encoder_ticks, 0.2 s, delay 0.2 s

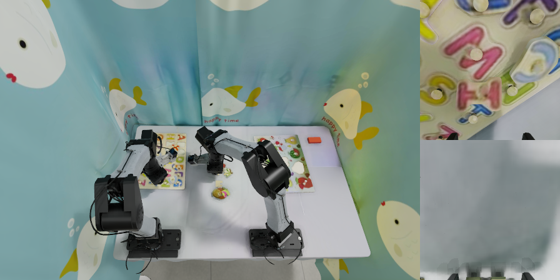R joints 37 116 78 -52 1 -48, 294 -5 20, 1 0 -100, 100 -9 1, 47. L joints 3 86 52 -58 0 48, 233 240 62, -3 0 -100, -71 -70 2, 50. Camera -115 18 930, 52 0 -85, -1 -100 0
2472,3371,2941,1460,2056,1505,47,2077,3030,2644,1390,2050,2589,50

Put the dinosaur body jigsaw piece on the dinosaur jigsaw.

2471,3371,2921,1472,2053,1504,13,2076,3022,2654,1383,2050,2588,49
